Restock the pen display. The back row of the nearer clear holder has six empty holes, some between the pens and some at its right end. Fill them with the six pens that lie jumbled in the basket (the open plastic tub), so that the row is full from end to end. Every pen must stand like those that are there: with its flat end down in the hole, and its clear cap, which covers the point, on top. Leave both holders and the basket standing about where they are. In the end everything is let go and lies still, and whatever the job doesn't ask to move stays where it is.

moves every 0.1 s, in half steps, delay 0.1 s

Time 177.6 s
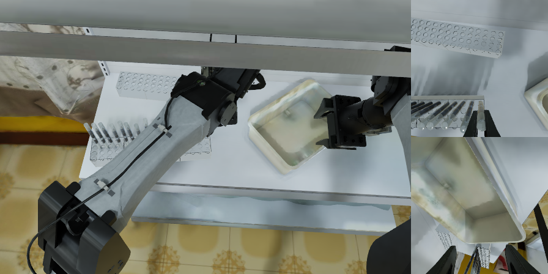C563 R564646327469591525501527404059 L503642340493584554600503508009

L498520498
L498514496
L498502496498498500507
L497496494500498498507
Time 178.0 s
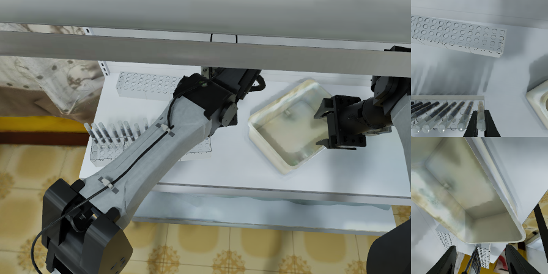C563 R564646327469591525501527404059 L503644340492584553600503509010

L495468495504498496505
L495442491509500493500
L493426489511500491500
L492410485515500488500
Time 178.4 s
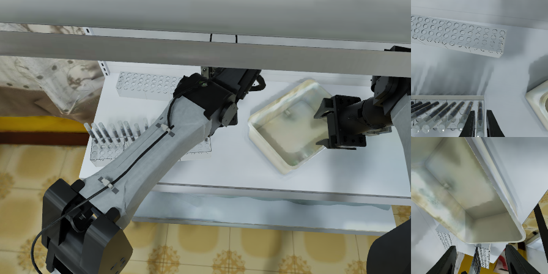C563 R564646327469591525501527404059 L503643340493584554600503510015

L489416471513500490500
L487434457509500493500
L459456444504500496500
L432472439500502496500
